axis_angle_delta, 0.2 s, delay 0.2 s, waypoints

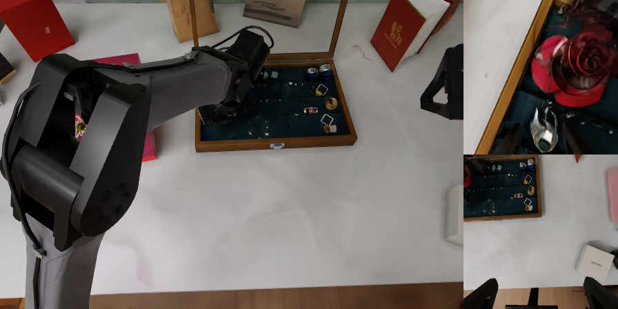R 275 -272 305, 44 0 -90, 0 -100 0, 92. L 475 35 34, 48 17 -86, 43 -90 6, 44. Camera 56 -2 559, 49 1 -87, 1 -100 0

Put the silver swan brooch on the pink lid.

right position: 0.0 0.0 0.0
left position: 0.1 -0.1 -0.4; rotation: -0.82 -0.57 0.09 0.6
